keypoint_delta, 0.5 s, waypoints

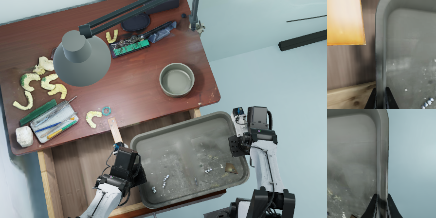R 248 1314 287, -10 98 15, 98 6 21, 15. L -86 1357 199, 26 93 26, 91 -33 26, 14. Camera 1354, 0 95 30, 100 0 0

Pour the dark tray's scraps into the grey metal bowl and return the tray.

R519412515501478569473475565 L519419524465485555489475565
